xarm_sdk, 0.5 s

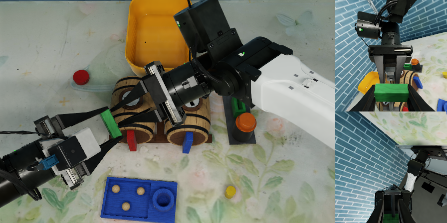R 264 79 238, -28 89 -35, -75 -43 -50, 21. L 227 93 271, 57 -82 -11, -74 -45 -49, 43. Camera 11 4 730, 46 0 -89, 0 -100 0
right.set_servo_cartesian([263.5, 78.7, 238.1, -125.1, 52.5, -11.5])
right.set_gripper_position(196)
left.set_servo_cartesian([227.4, 93.2, 271.1, -102.1, -59.7, -134.9])
left.set_gripper_position(403)

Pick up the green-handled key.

right.set_servo_cartesian([255.2, 91.0, 237.1, -125.0, 51.2, -11.9])
right.set_gripper_position(191)
left.set_servo_cartesian([227.4, 93.2, 271.0, -102.1, -59.7, -134.9])
left.set_gripper_position(0)
